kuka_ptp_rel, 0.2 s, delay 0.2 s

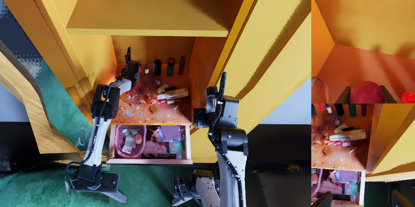R joints -3 48 62 -57 -7 -7, 245 -220 276, 74 10 -67, 13 -99 0, 75. L joints -12 149 111 7 -25 -15, 668 162 38, 84 26 -48, 29 -96 0, 36. Camera -127 -37 895, 54 2 -84, 5 -100 2

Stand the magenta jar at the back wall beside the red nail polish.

R: GRIP(75.2)
L: PTP_REL {A1 -0.09, A2 0.54, A3 0.22, A4 0.54, A5 -0.27, A6 -0.03}
L: GRIP(21.7)
